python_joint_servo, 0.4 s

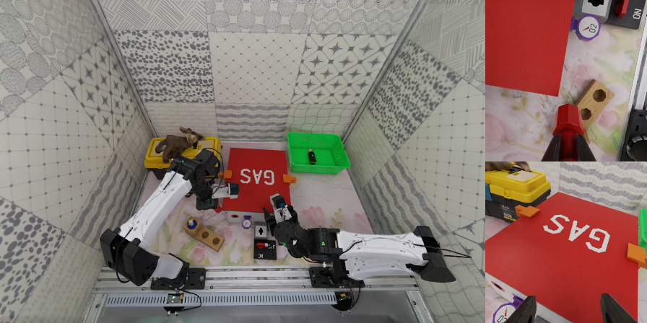R joints 79 63 42 -15 55 23, 191 -48 222, 88 30 -36, 36 -92 12, 58. L joints -26 79 82 -85 12 58, 207 167 215, 2 -27 -96, -100 -9 1, 15. Camera -132 80 886, 63 -2 -77, -1 -100 2
right.servo_j([1.386, 1.103, 0.741, -0.270, 0.952, 0.404])
right.gripper.move(0.058)
left.servo_j([-0.449, 1.383, 1.434, -1.478, 0.213, 1.012])
left.gripper.move(0.015)

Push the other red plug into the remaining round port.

right.servo_j([1.256, 1.009, 0.578, 0.196, 0.683, -0.010])
left.servo_j([-0.409, 1.527, 1.724, -1.528, 0.402, 0.827])
left.gripper.move(0.000)
